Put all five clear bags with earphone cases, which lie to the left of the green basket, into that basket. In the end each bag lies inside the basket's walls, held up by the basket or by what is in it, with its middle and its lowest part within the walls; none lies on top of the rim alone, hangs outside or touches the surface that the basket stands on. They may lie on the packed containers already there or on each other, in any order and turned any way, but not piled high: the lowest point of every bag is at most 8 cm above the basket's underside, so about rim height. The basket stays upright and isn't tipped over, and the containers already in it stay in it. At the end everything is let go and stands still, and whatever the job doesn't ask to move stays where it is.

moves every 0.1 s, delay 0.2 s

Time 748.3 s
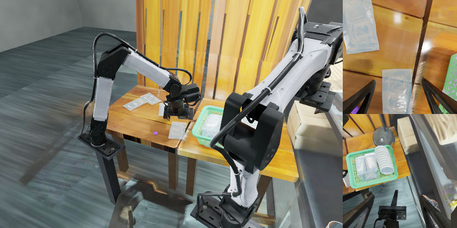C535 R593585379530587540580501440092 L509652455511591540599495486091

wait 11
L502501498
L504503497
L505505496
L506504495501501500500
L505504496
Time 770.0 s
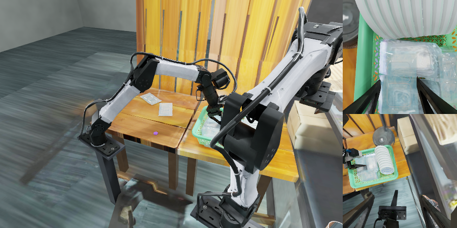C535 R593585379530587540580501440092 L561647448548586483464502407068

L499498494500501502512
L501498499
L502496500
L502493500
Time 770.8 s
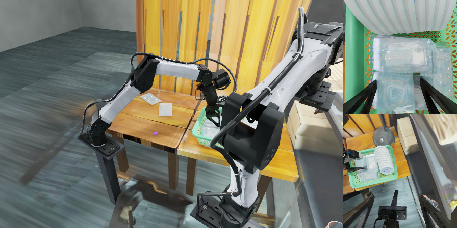C535 R593585379530587540580501440092 L558646445541589480462497407083

L471451530501475494508
L456449542502463493508
L450453551502452493500
L450463552502447494500
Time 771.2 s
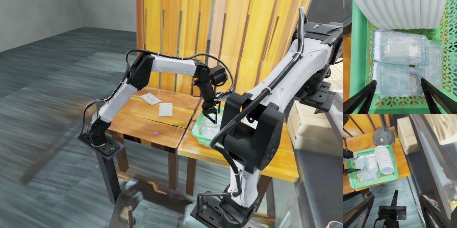C535 R593585379530587540580501440092 L552641447541589483471495404089

L451475548501445496500
L451483546501444497500
L453484548502443495500
L454482549503442494500
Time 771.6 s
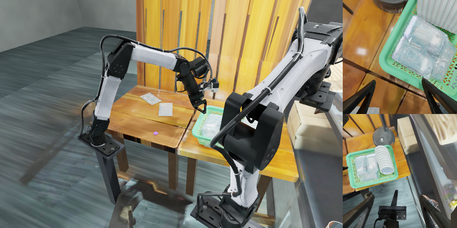C535 R593585379530587540580501440092 L533637460544589507522496403091

L453483549504442493500
L453485549505442492500
L451489548506442492500
L449492549507442492500
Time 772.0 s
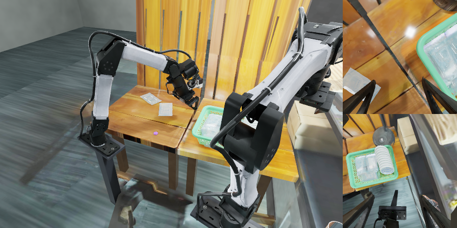C535 R593585379530587540580501440092 L520640470535590526563498422091

L448497548508443492500
L448501547509445492500
L456506539510454492500
L465510532510463492500
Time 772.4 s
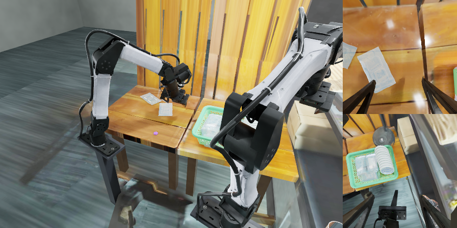C535 R593585379530587540580501440092 L504646481516590541593500463091

L476511522508476494500
L483511516506484497500
L489505512505490498500
L492498511505492499500
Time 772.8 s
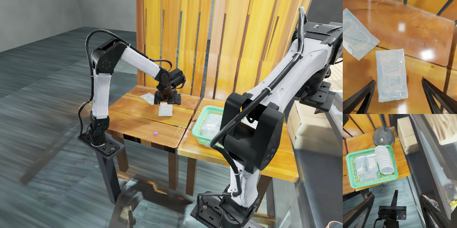C535 R593585379530587540580501440092 L495652487507587549600496493091

L494492511505493499500
L495491512506493499500
L495491512505494499500
L495491512505494499500
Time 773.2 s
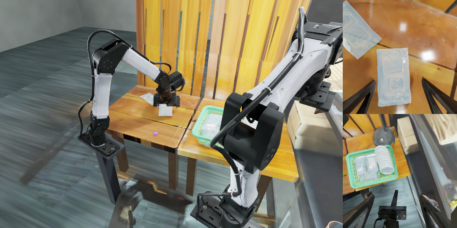C535 R593585379530587540580501440092 L494655487506587549600496496091

L496491511505494499500
L496491511505494499500
L496491512505495499500
L496490512505495499500
L496490511505495498500
L496490511505495498500
L496490511505495499500
L496490511505495499500
L496490511505495498500
L496490511505495498500
L496490511505495499500
L496490511505495499500
L496490511505495498500
L496490511505495498500
L496490511505495499500
L496490511505495499500
L496490511505495498500
L496490512505495498500
L496490511505495499500
L494492513506493499500
L493493516506492500500
L491495517507491500500
L491495519507491500500
L491493519508491500500
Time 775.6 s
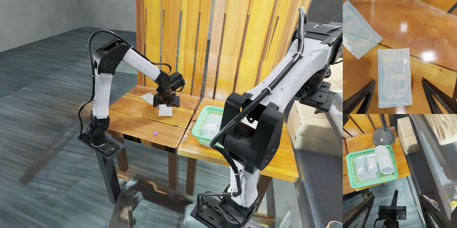C535 R593585379530587540580501440092 L493656487504587549600497497091

L492496516506492501500
L493497514505493501500
L495497513505494501500
L496496513505494500500
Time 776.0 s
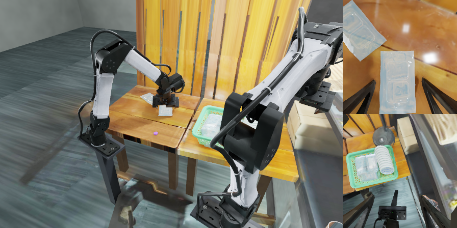C535 R593585379530587540580501440092 L492657489501587550600499500091

L496496513505494500500
L496498513505494501500
L500500500500500500500
hold
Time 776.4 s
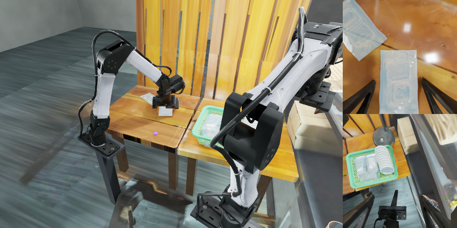C535 R593585379530587540580501440092 L491659489499587550600500501091

hold
L498500502
L498500502500499500460
L499500501500499500460
L498500501500499501481
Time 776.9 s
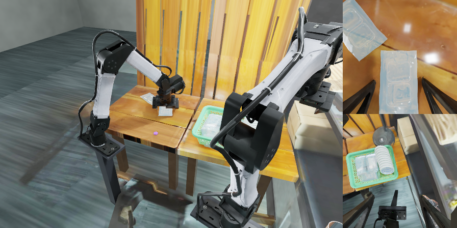C535 R593585379530587540580501440092 L491659489499587550600500501081

L497500502501499501483
L497500502501499501483
L497500502501499501483
L497500502
L497500502
L497500502
L497500502
L497500502
L497500502
L497500501
L498500501
L501486502
L504471503
L521452497501509499490
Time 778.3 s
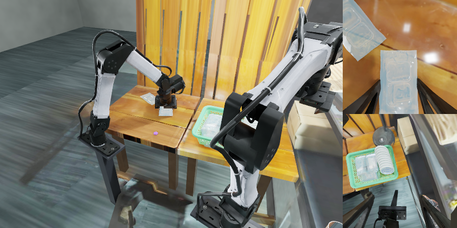C535 R593585379530587540580501440092 L491659489499587549600500501068

L540436492503519495490
L560427481504533492490
L568423472504542491490
L568428468503548491490
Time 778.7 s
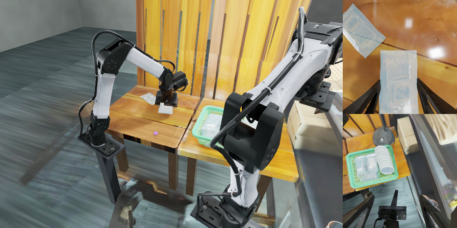C535 R593585379530587540580501440092 L494652485497589545599508490068

L565435466503550492490
L562443464502552494490
L563448463502553494490
L565458461502554494490
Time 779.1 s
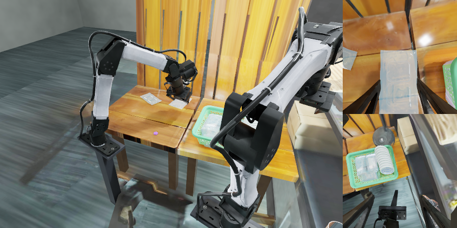C535 R593585379530587540580501440092 L514638475521590539584504446068

L565472459501555496490
L564482456501555497490
L567483455501555496490
L566486455501553494490
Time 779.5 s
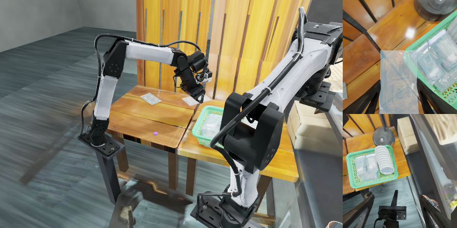C535 R593585379530587540580501440092 L533629465539590522546502411068

L565490455500550492490
L550506463500544493490
L538518471500539492490
L522525481500530493490
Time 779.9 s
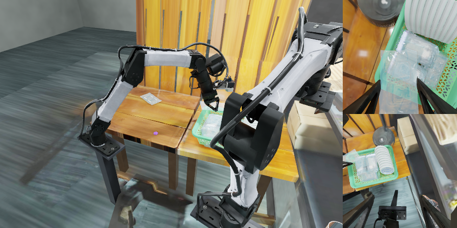C535 R593585379530587540580501440092 L553633453543591499497500400068

L515524488500523492490
L508517492500514493490
L503516494499508496490
L498511496499504500490
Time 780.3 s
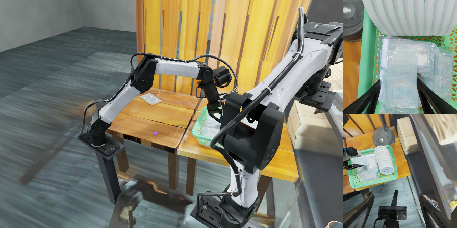C535 R593585379530587540580501440092 L560644447544589486469501405068

L496511498500503502490
L496510498
L496510498
L496511499
